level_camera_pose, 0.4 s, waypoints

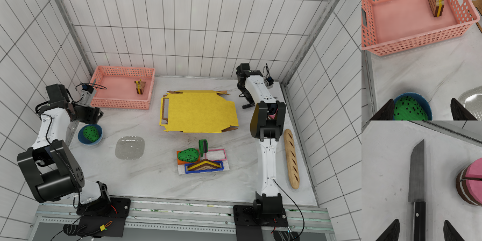R 399 795 676, 60 78 20, 34 -2 -94, 51. L -368 694 512, 19 77 61, 95 1 -31, 74. Camera 856, 1 83 56, 100 -1 0
R600699419560578520534498406051 L408674378519577561595501469074

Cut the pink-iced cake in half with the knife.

R598710420561577521533500405050 L408674378519577561595500469074
